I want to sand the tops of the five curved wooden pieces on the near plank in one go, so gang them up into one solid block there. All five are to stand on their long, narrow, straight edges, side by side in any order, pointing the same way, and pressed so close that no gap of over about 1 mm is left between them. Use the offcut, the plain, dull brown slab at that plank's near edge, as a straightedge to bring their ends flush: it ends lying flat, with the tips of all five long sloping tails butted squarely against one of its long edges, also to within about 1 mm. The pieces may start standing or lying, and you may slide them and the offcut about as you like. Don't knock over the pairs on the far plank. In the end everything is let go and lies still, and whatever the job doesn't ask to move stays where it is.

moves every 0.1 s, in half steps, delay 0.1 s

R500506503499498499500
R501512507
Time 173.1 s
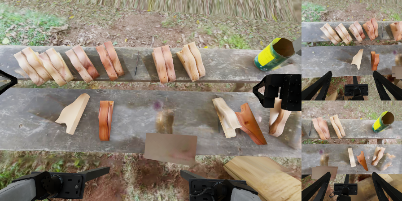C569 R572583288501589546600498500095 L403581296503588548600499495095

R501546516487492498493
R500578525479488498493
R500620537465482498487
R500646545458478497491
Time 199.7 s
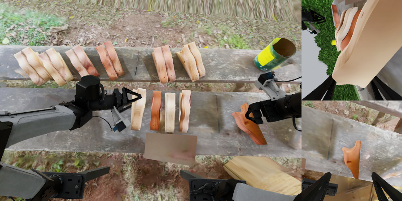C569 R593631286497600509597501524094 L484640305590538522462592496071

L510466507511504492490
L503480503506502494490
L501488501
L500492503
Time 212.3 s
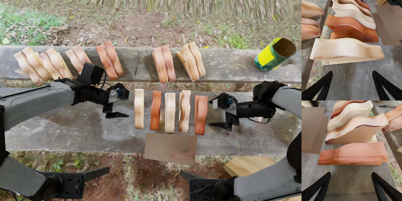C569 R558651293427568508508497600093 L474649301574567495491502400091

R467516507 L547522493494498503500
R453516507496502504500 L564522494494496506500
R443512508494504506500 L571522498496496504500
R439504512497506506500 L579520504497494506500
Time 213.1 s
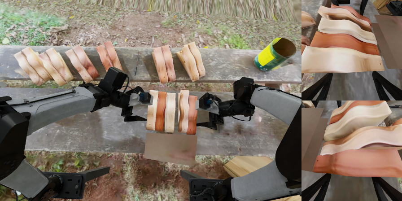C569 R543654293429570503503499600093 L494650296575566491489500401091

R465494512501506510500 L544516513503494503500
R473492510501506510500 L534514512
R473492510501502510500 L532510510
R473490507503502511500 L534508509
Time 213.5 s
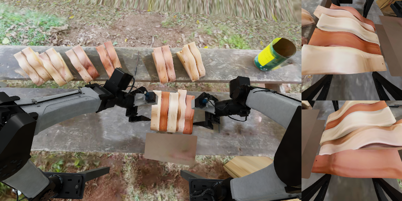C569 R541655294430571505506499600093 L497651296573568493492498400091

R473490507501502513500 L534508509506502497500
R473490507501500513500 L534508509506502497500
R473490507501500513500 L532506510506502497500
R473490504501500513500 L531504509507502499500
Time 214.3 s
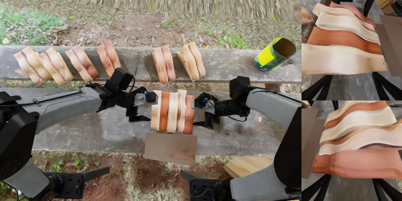C569 R541654293430571505505498600093 L497651296573568492492497400091

R547454485493500515500 L445480504501502501500
R554420492496502513500 L439436504
R543396492497502511500 L442396506
R518388493498498510500 L469382514504496499500
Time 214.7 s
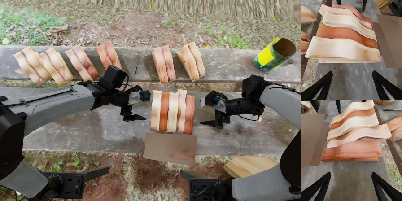C569 R550646293428569505507499600093 L489645297573568493492497400091

R506384494501498507500 L491384520507490499500
R497418491499500507500 L501432496501468507500
R497450489496502507500 L506474475493444515500
R496478490494502508500 L516508422487412524500
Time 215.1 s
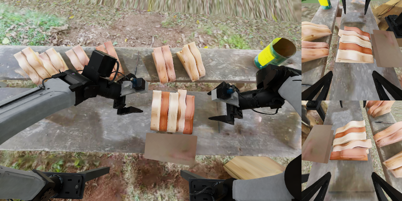C569 R551633294428570506505496600093 L489629298574567501499502400091

R500488497496502507500 L534522386486388525500
R503488503499502507500 L541520370488368525500
R503490506500502506500 L541510384491352523500
R503490506 L536506400493342521500
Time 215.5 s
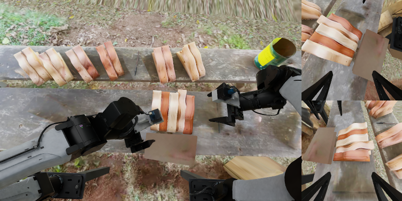C569 R551631292428569504504499600093 L500632265557580521540495408091

R500494506 L531506400493336524500
R499498504 L542504400496344521500
L542506392497352520500
L523508413503380517500
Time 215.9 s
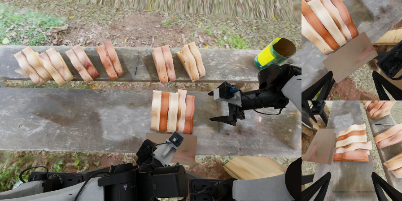C569 R551630293427568505505498600093 L515631246531587537584493446091

L499510445507404516500
L465510493513434516500
L450508526515458516500
L457504539518474513500
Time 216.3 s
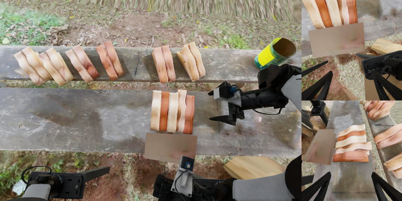C569 R551630293426567505505499600093 L519632234515590541597494477091

L474502534518484510500
L483502534518490510500
L487502532517494509500
L491504528515496507500
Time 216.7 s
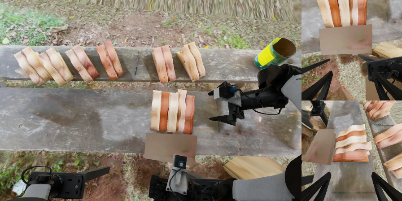C569 R551630293426567505505499600093 L516631236511589544598496482091

L494504523511498506500
L498504513507500504500
L500500506
hold
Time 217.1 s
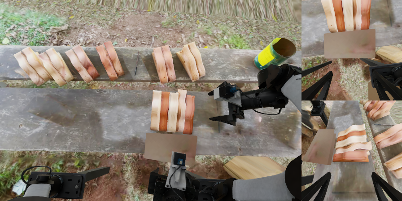C569 R551630293426567505505499600093 L516632238508587548599500484091

hold
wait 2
L504504499500500497500
L507510499
L508534500499500496500
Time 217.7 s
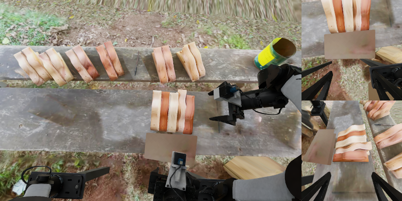C569 R551630293426567505505499600093 L516632238508587549599500484091

L507560501
L500590506
L497604506500500500500
L501590504500502500500
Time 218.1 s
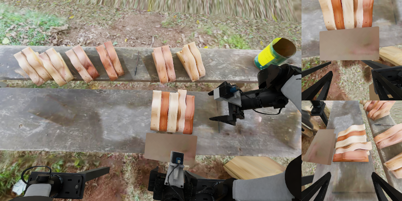C569 R551630293426567505505499600093 L515642239507587549599500484091

L507570501
L510540502
L508522503
L506512511
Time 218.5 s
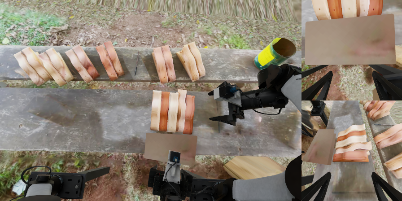C569 R551630293426567505505499600093 L516650240509587549599499484091

L501512518
L498512524
L498512527
L497512525
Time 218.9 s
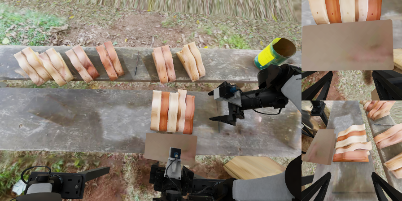C569 R551630293426567505505499600093 L517649243509587549599498484091

L497512528
L497512528
L497512528
L496512521
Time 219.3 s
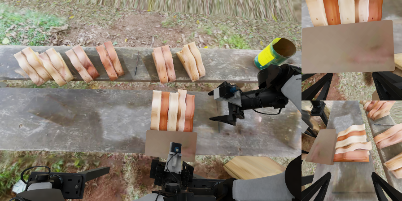C569 R551630293426567505505499600093 L517650247509587549599499483091

L494512517
L494512514
L494510514
L494510514
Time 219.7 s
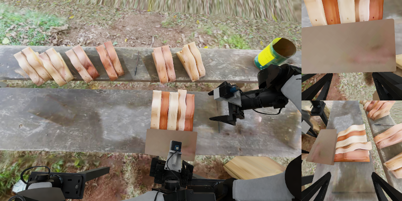C569 R551630293426567505505499600093 L517650247509587548599500483091

L494510514
L496506513
L498500510
L499498507
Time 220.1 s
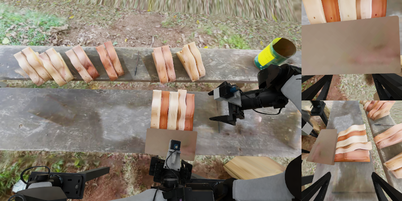C569 R551630293426567505505499600093 L516652248508588547598500482091

L499498507
L500496506
L499496504
L499496504
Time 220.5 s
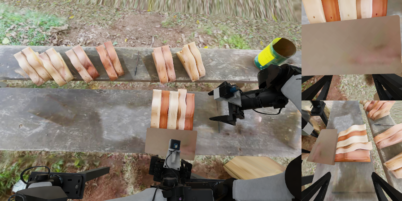C569 R551630293426567505505499600093 L516652248508588548598500483091

L500496503
L500496503
L496496499501498501500
L494496494
L490490482503498503500
L486486469501498504500
L483456466
L485428462
L499394467
L510368476494504494500
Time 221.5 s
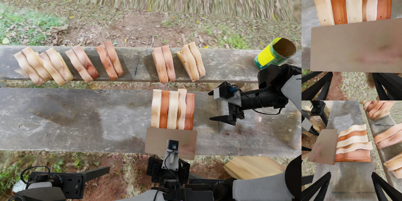C569 R551630293426567505505499600093 L513647249503586550599505486091

L515378510494502491500
L510406535493500496500
L501448564490496501500
L503474575490496504500
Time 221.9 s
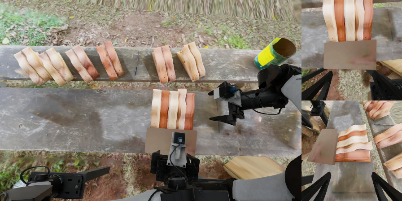C569 R551630293426567505505499600093 L517631257507585552600498490091

L507492544489500506500
L514506509489506506500
L513516476487510507500
L513518462486512506500
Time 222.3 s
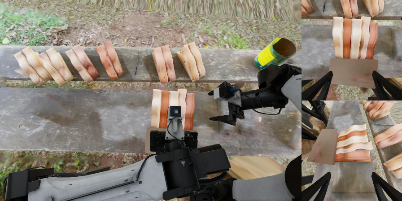C569 R551630293426567505505499600093 L516628270503585553600499496091

L515512461486512503500
L517510458487512501500
L519510456487512501500
L519510456487512501500
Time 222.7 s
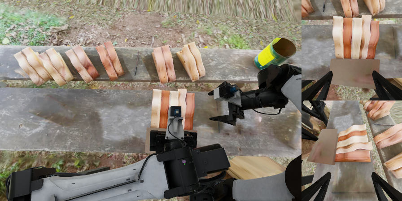C569 R551630293426567505505499600093 L516628269502585553600500495091

L515512463489510500500
L510512468489508500500
L506508480492504500500
L501506493
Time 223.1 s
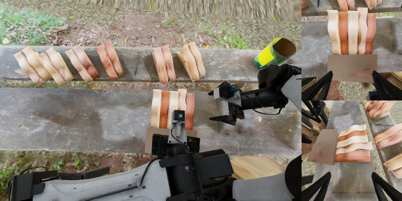C569 R551630293426567505505499600093 L518629265505587549600500491091

hold
hold
L500498503
L499498504
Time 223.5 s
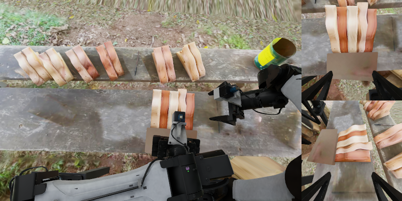C569 R551630293426567505505499600093 L518630264504588547600500491091

L499498504
L500498503
hold
hold
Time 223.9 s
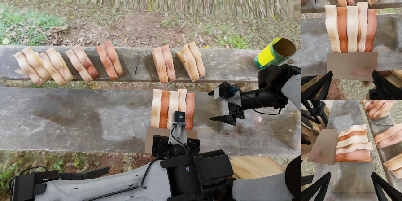C569 R551630293426567505505499600093 L518630264504588547600500491091

hold
hold
hold
hold
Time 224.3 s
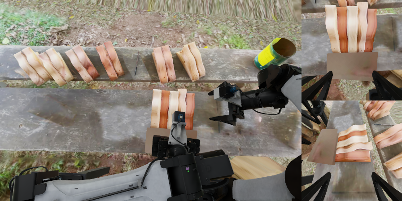C569 R551630293426567505505499600093 L518630264504588547600500491091

hold
hold
hold
hold
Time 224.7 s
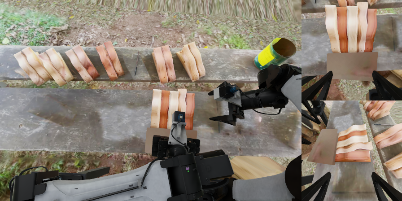C569 R551630293426567505505499600093 L518630264504588547600500491091

done
